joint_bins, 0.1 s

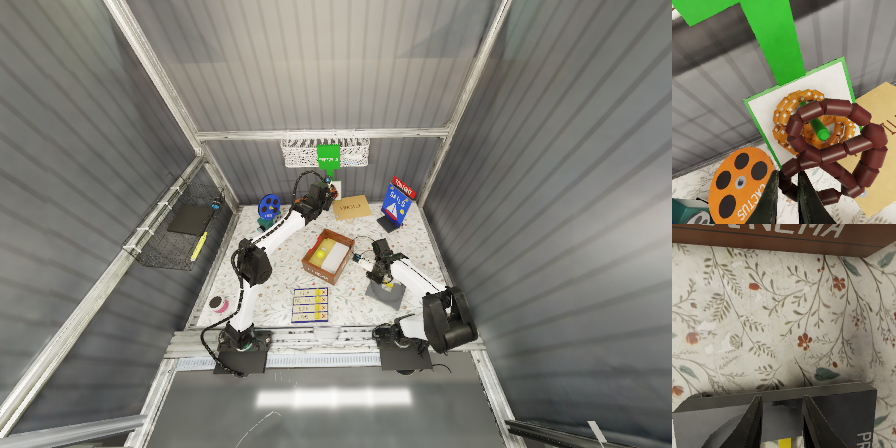R joints 15 75 40 -36 -7 -46, 250 -213 66, 28 22 -94, 86 -49 14, 30. L joints -35 129 124 -23 -25 7, 561 -3 262, 90 -11 -43, -26 -91 -31, 13. Camera -135 -67 901, 63 1 -78, -2 -100 -2

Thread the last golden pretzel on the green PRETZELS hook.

128 128 128 128 128 128 80 128 130 130 128 128 128 0
